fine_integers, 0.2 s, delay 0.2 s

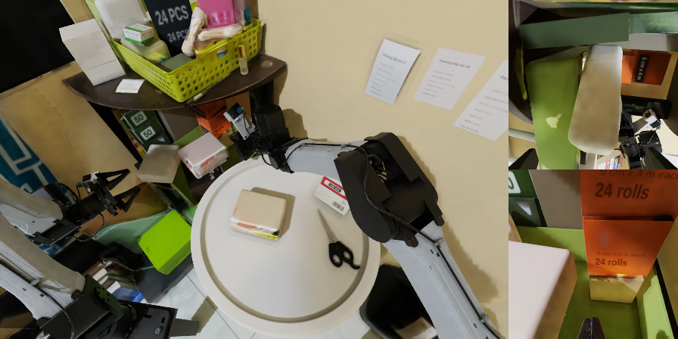R 499 161 56, 46 80 -39, 86 -51 -2, 2. L 333 445 24, 83 -53 -16, 15 -6 99, 80. Camera 30 -5 567, 57 13 -81, 13 -99 -7
49910,16141,5587,-19427,-10962,-12809,199,33343,44484,2384,15522,8834,7074,7965

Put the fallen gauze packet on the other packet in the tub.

49908,16140,5568,-19425,-10961,-12811,132,35830,42112,2075,15322,8705,7176,7994
